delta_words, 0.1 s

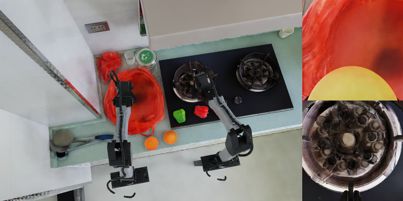R 241 1236 419, -3 91 42, 98 -4 17, 8. L -171 1242 359, -17 94 31, 91 3 41, 74. Camera 1350, -2 96 28, 100 2 0

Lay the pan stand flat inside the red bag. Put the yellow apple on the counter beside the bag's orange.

R left 3 up 31 away 7 tipaway 4 tipleft 1 close 8 L right 2 up 29 away 6 tipaway 6 tipleft 1 close 41
